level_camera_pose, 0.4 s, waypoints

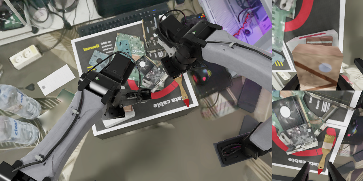R 127 739 273, -6 100 6, 88 3 48, 34. L -71 725 154, 1 100 8, 16 8 -98, 58. Camera 1038, 0 97 26, 100 0 0
R532685318494600506588503548034 L482681289501600508516508402058

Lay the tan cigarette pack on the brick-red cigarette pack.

R532685318493600506588503548034 L482683289500600507516507401055
